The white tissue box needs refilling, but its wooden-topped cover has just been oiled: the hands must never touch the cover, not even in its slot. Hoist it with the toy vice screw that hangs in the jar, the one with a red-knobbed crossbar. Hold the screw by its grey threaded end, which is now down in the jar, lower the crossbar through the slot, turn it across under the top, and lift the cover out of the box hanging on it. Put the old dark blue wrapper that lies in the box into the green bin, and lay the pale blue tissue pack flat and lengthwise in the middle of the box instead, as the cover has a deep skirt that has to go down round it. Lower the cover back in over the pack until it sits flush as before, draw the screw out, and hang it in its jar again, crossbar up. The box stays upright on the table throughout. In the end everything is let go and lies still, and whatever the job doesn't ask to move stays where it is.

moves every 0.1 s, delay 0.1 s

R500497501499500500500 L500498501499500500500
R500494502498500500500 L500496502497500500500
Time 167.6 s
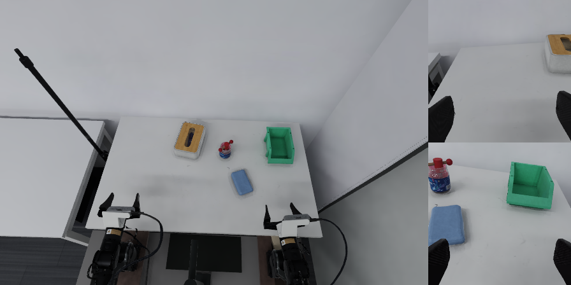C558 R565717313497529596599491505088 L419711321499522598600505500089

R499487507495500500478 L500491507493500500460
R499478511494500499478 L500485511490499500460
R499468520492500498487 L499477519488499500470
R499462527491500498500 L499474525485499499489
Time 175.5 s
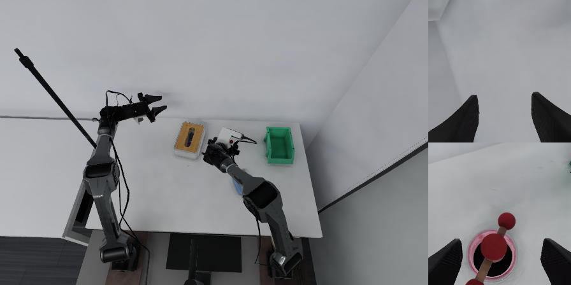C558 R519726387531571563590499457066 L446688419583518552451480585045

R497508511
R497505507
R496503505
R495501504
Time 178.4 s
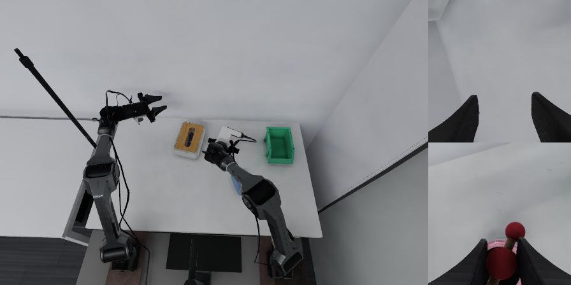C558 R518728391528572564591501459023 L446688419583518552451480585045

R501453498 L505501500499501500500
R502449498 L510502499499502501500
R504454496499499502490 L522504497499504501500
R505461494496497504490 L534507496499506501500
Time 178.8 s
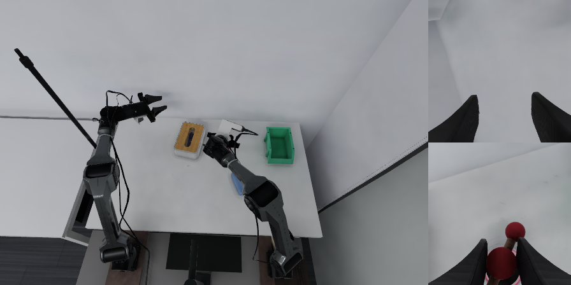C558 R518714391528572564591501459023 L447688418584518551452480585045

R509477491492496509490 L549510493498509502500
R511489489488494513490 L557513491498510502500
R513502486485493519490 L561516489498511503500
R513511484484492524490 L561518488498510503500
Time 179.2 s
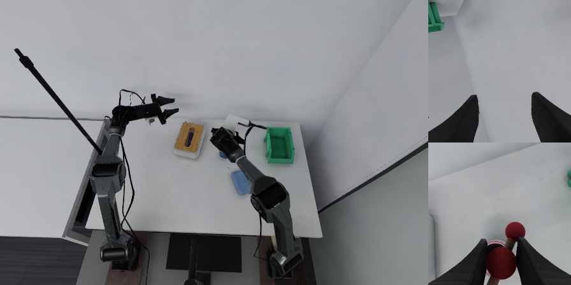C558 R521709388519580557592506461023 L462688414589519542461480590045

R509510485487492529490 L560521486498510504500
R505504487491493533490 L559523485497510504500
R504492492497496536490 L558524483497510504500
R504483496502499538490 L557524482497510504500
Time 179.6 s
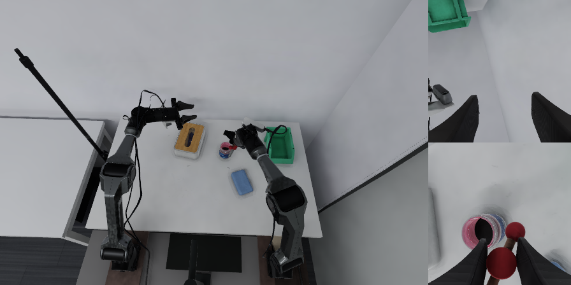C558 R529713381488590542588529463023 L485692406594521528476480595045

R508473503508504538490 L557522479498510504500
R512467509512509537490 L556521477498510504500
R519461514515514535490 L555520475499510505500
R526458517517517533490 L554520473499510505500
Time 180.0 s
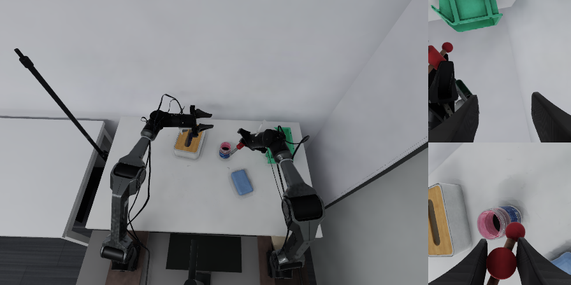C558 R536707380462578549571559461023 L504696397596524515489481598045

R528460518517518529490 L547518475499508504500
R529464517516518525490 L541516478499507503500
R522471515512516519490 L528514486500504503500
R516477513509513515490 L519514492500503503500
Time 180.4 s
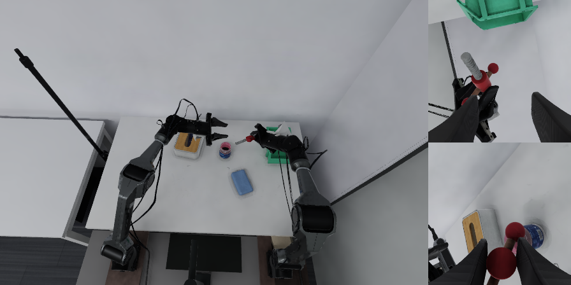C558 R545699383456562565553576462023 L517699388596526506499482598045

R507483510506509512490 L509512498500501503500
R502488508504506510490 L504510502
R499490507503505509490 L501508503
R498491507502505508490 L501507503
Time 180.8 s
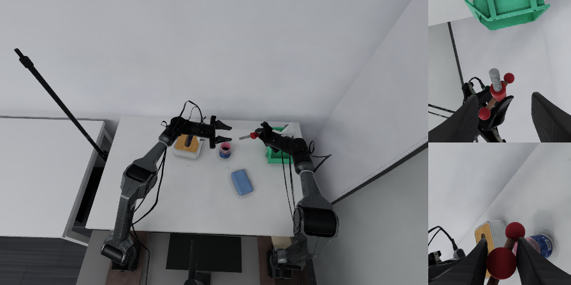C558 R548696384457557570547580463023 L520700386596527504501482598045

R498492507502505508490 L501507503
R498492506502505508490 L501507503
R498492506502504508490 L501507503
R497491506502504508490 L501507503
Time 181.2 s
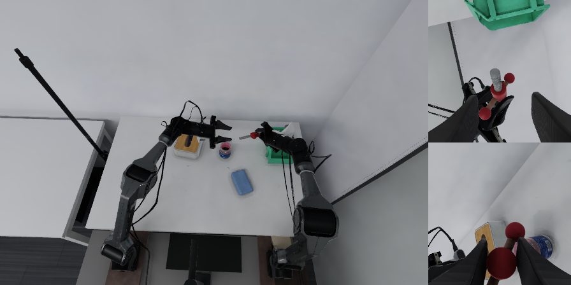C558 R548696384458557570547580463023 L520700386596527504501482598045

R497491506502504508490 L501508503
R497491506502504508490 L501506503
R497491506502504508490 L501504502
R497491506502504508490 L501502501
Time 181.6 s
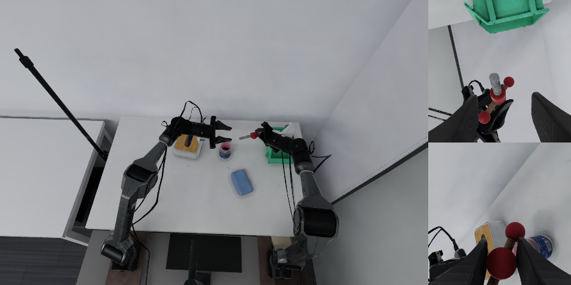C558 R548696384458557570547580463023 L520701386596528504501482598045

R497491506502504508490 L501502501
R497491506502504508490 L501502501
R498492506502504508490 L501502501
R498494504501503506490 L501502501
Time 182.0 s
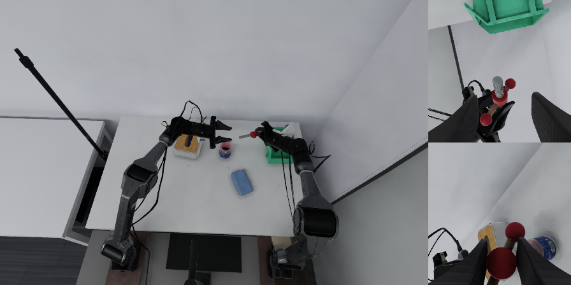C558 R548695385457555572544582464023 L520701386596528504501482598045

R498496503500502504490 L501502501
R498498502500501503490 L501502501
R498498502500501504490 L501502501
R498498502500501503490 L501502501
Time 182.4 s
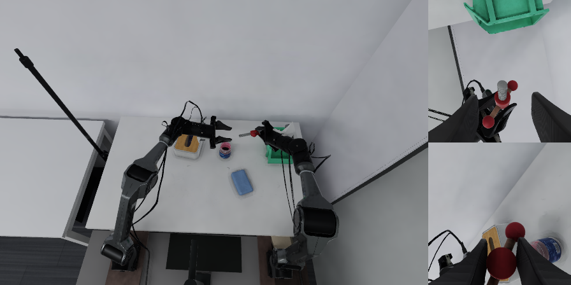C558 R548695385457554573543583464023 L520702386596528504501482598045

R498498501500501503490
R499498501500501503490
R498498501500501503490
R498498501500501503490
R498498501500501503490
R498498501500501503490 L503499500
R498498501500501503490 L506498501
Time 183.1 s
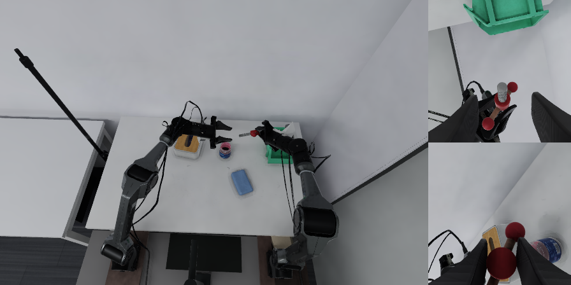C558 R548694385457554573542583464023 L521702387596528505501482598045

R498498501 L512498501501499500500
R499499501 L517498502
L520500502
L521501503
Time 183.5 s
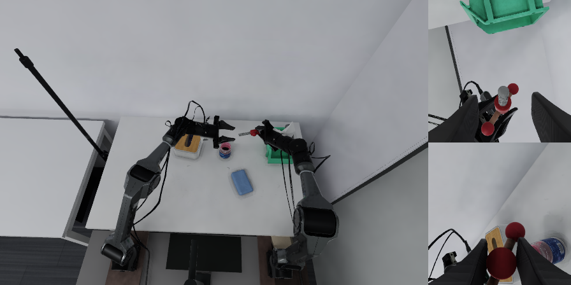C558 R548694386457553573540584463023 L525701387596528505501481598045

L520503503
L518503503
L513502503
L509500503
